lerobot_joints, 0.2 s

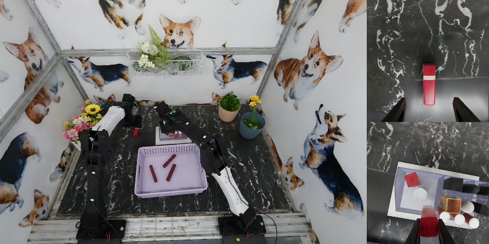R joints 36 138 131 -57 12 21, 475 16 109, 46 10 -88, 25 -97 2, 22. L joints -7 136 122 -58 -1 -5, 530 233 69, 31 -2 -95, -5 -100 0, 61. Camera -129 -44 889, 64 -2 -77, -3 -100 0
{"right_j1.pos": 36.3, "right_j2.pos": 137.7, "right_j3.pos": 130.5, "right_j4.pos": -56.7, "right_j5.pos": 12.0, "right_j6.pos": 21.1, "right_grip.pos": 24, "left_j1.pos": -7.5, "left_j2.pos": 136.4, "left_j3.pos": 121.9, "left_j4.pos": -57.6, "left_j5.pos": -1.4, "left_j6.pos": -4.7, "left_grip.pos": 65}

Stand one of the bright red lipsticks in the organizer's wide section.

{"right_j1.pos": 36.4, "right_j2.pos": 134.8, "right_j3.pos": 128.0, "right_j4.pos": -53.7, "right_j5.pos": 12.7, "right_j6.pos": 20.9, "right_grip.pos": 12, "left_j1.pos": -7.5, "left_j2.pos": 136.4, "left_j3.pos": 121.9, "left_j4.pos": -57.6, "left_j5.pos": -1.4, "left_j6.pos": -4.7, "left_grip.pos": 65}
